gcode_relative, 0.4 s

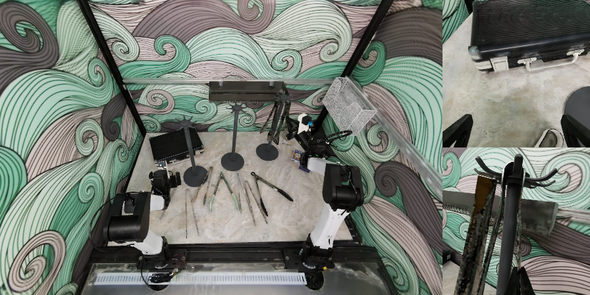R 544 -269 305, 83 48 26, 47 -87 13, 2. L 377 343 64, 85 16 -51, 18 -98 -1, 94. Camera -130 60 887, 65 0 -76, 0 -100 0

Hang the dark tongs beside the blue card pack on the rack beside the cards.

T1 G91 G1 X-7.3 Y13.1 Z0.1 A0.1 B-0.1 C-15.2 S0.0
